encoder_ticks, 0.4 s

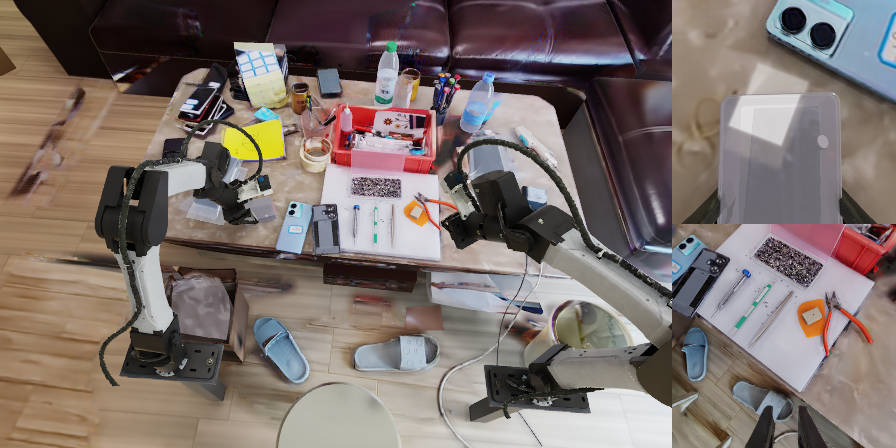R joints 37 75 63 -38 2 2, 289 -187 207, 53 36 -77, 57 -82 0, 17. L joints -5 117 73 -32 25 61, 404 295 21, 18 -44 -88, -93 -36 -2, 62. Camera -198 31 944, 53 3 -85, 7 -100 1
2471,2902,2765,1613,2068,2072,17,1995,3377,2877,1683,2333,2746,62

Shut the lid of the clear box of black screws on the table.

2471,2902,2765,1613,2068,2072,16,2002,3387,2883,1667,2356,2780,57
